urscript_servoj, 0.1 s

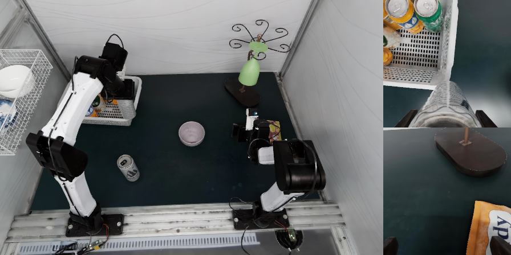R joints -2 91 23 38 -5 2, 383 -296 60, 87 8 -49, 4 -100 -8, 89. L joints -20 108 120 -78 -9 -15, 409 193 254, 41 2 -91, -3 -100 -3, 57. Camera -151 -40 892, 54 -2 -84, -4 -100 0
servoj([-0.0295, 1.5817, 0.4070, 0.6623, -0.0945, 0.0407]) # right
rq_move(0) # right
servoj([-0.3460, 1.8906, 2.0857, -1.3660, -0.1584, -0.2702]) # left
rq_move(91) # left

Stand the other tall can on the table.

servoj([-0.4396, 1.7421, 1.9846, -1.3421, -0.2344, -0.3902]) # left
rq_move(136) # left
